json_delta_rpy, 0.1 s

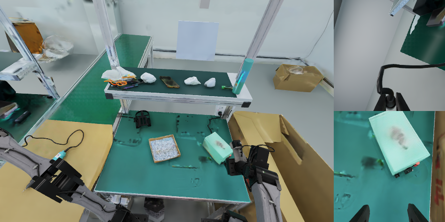R 247 -254 166, 59 11 -80, 17 -99 -1, 50. L 199 827 419, 30 94 -14, 36 -24 -90, 14. Camera -94 55 858, 69 2 -72, 6 -100 3

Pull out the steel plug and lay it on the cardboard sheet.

{"left": {"position": {"x": 0.3, "y": 0.3, "z": 0.0}, "grip": 0.00}}
